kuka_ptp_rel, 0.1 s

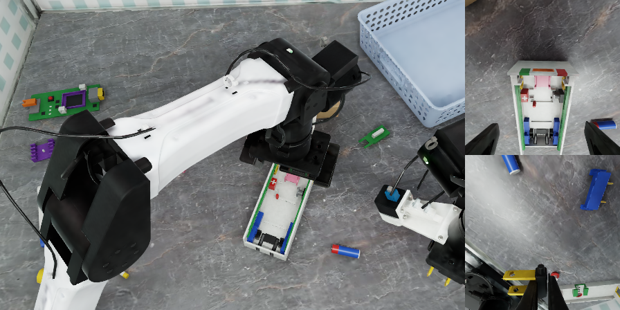R joints 28 72 49 -67 2 -32, 170 -224 101, 2 -4 -100, 86 -51 4, 10. L joints -47 128 111 -71 -1 -27, 306 -11 84, 2 -1 -100, -31 -95 0, 88. Camera -1 5 713, 47 11 -88, 6 -99 -9

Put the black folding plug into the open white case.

R: GRIP(4.0)
L: PTP_REL {A1 0.03, A2 -0.07, A3 -0.40, A4 0.29, A5 0.05, A6 -0.02}
L: GRIP(87.9)
